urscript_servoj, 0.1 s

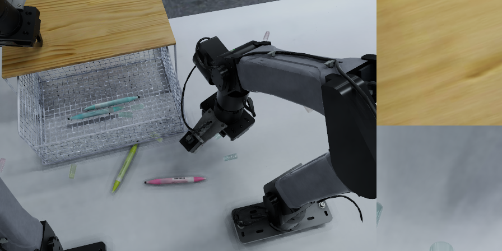R joints 18 78 43 -50 1 -99, 207 -161 52, 6 1 -100, 89 45 6, 12. L joints -2 106 102 -64 6 14, 431 202 199, 36 -11 -93, -30 -96 0, 27. Camera -124 -4 703, 48 -11 -87, -23 -97 0
servoj([0.3087, 1.3694, 0.7494, -0.8728, 0.0234, -1.7252]) # right
rq_move(223) # right
servoj([-0.0268, 1.8504, 1.7809, -1.1189, 0.1078, 0.2482]) # left
rq_move(181) # left

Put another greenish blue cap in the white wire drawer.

servoj([0.5529, 1.2119, 0.8440, -1.0709, 0.0723, -1.3080]) # right
rq_move(255) # right
servoj([-0.0237, 1.8665, 1.7656, -1.1095, 0.1101, 0.2404]) # left
rq_move(179) # left
